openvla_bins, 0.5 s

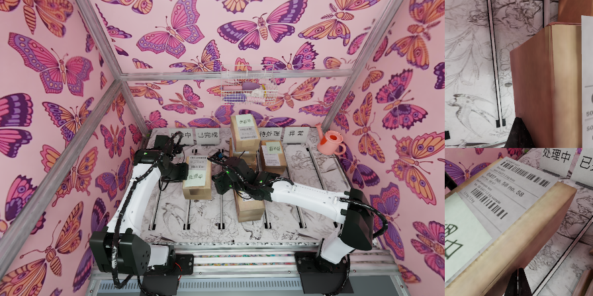R -34 122 751, -65 2 76, 69 -40 60, 0. L -156 121 769, 29 36 89, 96 -13 -26, 0. Camera 887, -1 -62 -78

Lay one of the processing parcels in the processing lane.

88 121 165 133 125 127 0 87 118 160 130 125 124 0
